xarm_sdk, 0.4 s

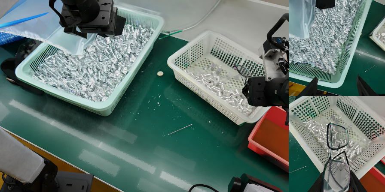R 261 -265 154, 61 11 -78, 15 -99 -2, 40. L 308 124 261, 36 -6 -93, -2 -100 6, 62. Camera -105 -29 611, 57 6 -82, 10 -99 0
right.set_servo_cartesian([260.9, -265.2, 154.2, -178.3, -38.3, 7.5])
right.set_gripper_position(373)
left.set_servo_cartesian([307.6, 123.7, 261.2, 176.3, -21.3, 0.4])
left.set_gripper_position(572)

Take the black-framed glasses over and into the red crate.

right.set_servo_cartesian([251.2, -306.4, 156.7, -173.7, -36.3, 13.6])
right.set_gripper_position(334)
left.set_servo_cartesian([308.9, 177.0, 270.1, 178.9, -25.3, -4.1])
left.set_gripper_position(573)
